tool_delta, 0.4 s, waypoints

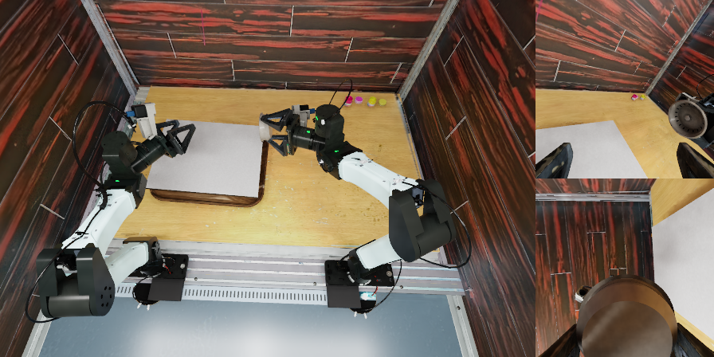R 7 619 522, -89 17 41, 16 98 -7, 76. L -227 605 518, 64 1 77, 68 -47 -57, 87. Camera 886, 1 86 50, 100 -1 0

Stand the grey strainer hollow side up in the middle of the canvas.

R453434518518469522485 L483606531432491507501
